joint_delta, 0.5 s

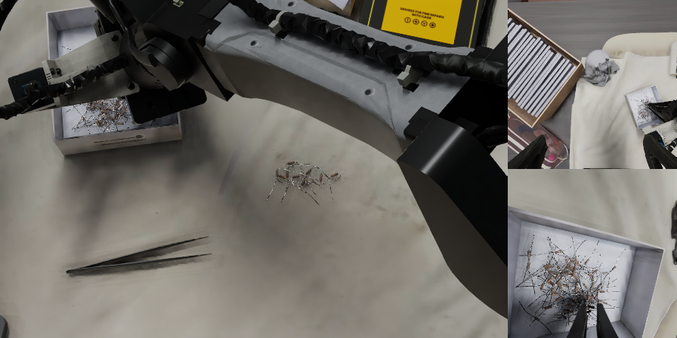R joints 60 129 99 -32 -2 -63, 266 158 34, 20 41 -89, 80 46 39, 11. L joints 13 76 98 -83 5 12, 274 358 309, 50 1 -87, 0 -100 -2, 93. Camera -66 -36 797, 32 8 -94, 19 -98 -2

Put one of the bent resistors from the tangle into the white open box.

R505500480546506511489
